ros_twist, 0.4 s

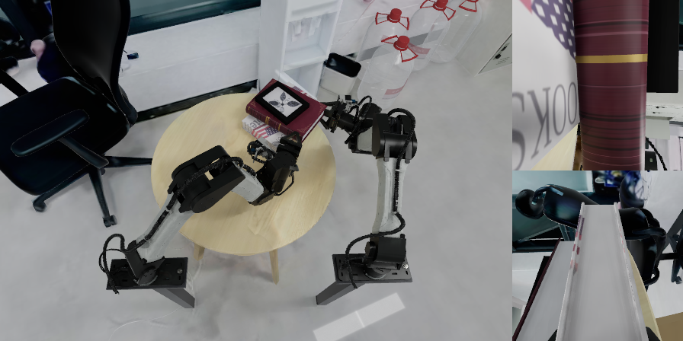R 559 -224 24, 54 84 -2, -3 0 -100, 40. L 383 -114 66, 90 -40 -19, 16 -11 98, 73. Camera -181 39 899, 49 -3 -87, -3 -100 2

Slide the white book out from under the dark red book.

right_twist: {linear: {x: 0.000, y: 0.001, z: 0.000}, angular: {x: 0.00, y: 0.00, z: 0.00}}
right_gripper: {position: 0.000}
left_twist: {linear: {x: 0.007, y: -0.010, z: -0.014}, angular: {x: 0.02, y: 0.00, z: 0.00}}
left_gripper: {position: 0.090}
